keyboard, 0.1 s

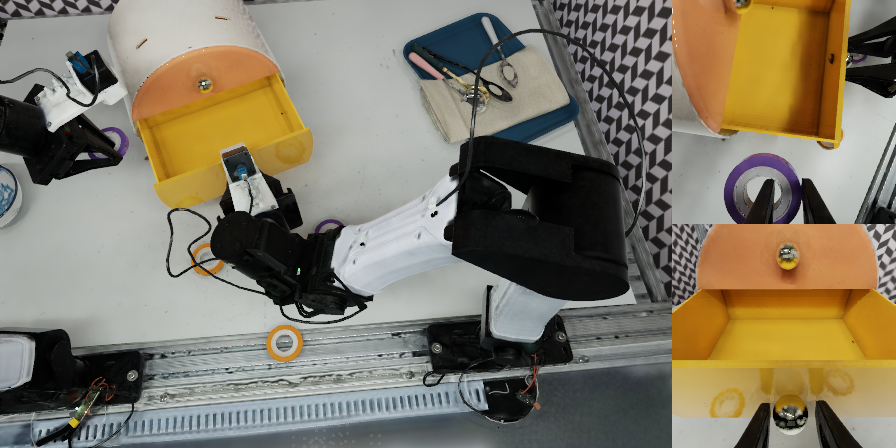R -133 577 333, -39 28 88, 91 -2 41, 35. L -292 499 332, 47 84 28, 53 -2 -85, 19. Camera 713, -1 91 42, 100 1 0

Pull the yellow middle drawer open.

R> z15 L> d13 f1 w8 k1 e1 j2 x4
